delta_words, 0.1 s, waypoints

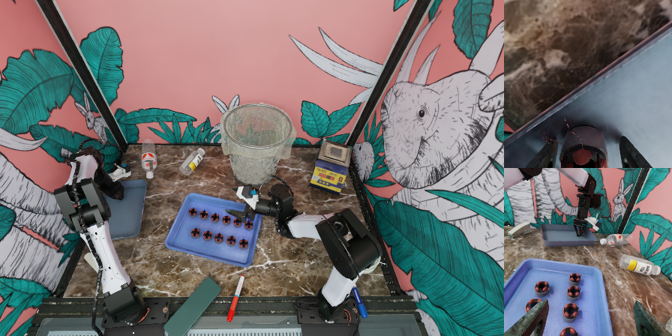R -41 732 446, -95 13 28, 26 -17 95, 80. L -552 885 554, 4 100 3, 89 -2 -46, 54. Camera 900, 3 77 63, 100 -4 0

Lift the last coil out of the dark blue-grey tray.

R right 0 tipaway 0 open 1 L right 0 tipaway 0 close 1
